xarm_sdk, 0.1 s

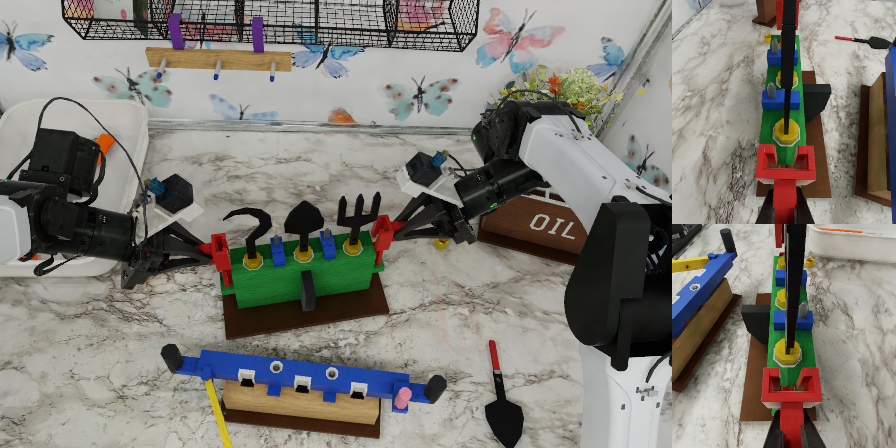R 411 -140 132, -16 82 -55, 98 18 -2, 12. L 364 130 140, 16 -82 -55, -98 -17 -2, 12. Camera 1 -4 698, 59 -7 -80, -3 -100 6
right.set_servo_cartesian([411.1, -140.4, 132.0, -178.4, -56.9, 99.0])
right.set_gripper_position(103)
left.set_servo_cartesian([363.8, 129.5, 139.5, -177.8, -56.9, -81.7])
left.set_gripper_position(104)

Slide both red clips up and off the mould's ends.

right.set_servo_cartesian([410.9, -139.8, 144.5, -178.0, -58.9, 98.0])
right.set_gripper_position(0)
left.set_servo_cartesian([363.1, 129.3, 148.1, -178.4, -58.5, -82.3])
left.set_gripper_position(0)
